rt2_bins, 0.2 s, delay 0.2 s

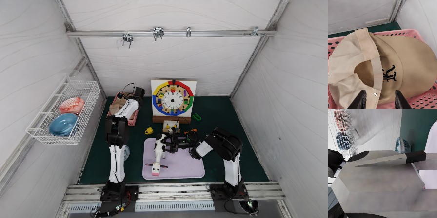R 231 63 122, -5 100 0, -1 0 -100, 90. L 543 331 140, 47 65 -60, 88 -42 23, 35. Camera -121 64 881, 64 -1 -77, -2 -100 0

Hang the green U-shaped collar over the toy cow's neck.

0 128 128 128 128 128 128 0 128 128 128 128 128 128 154
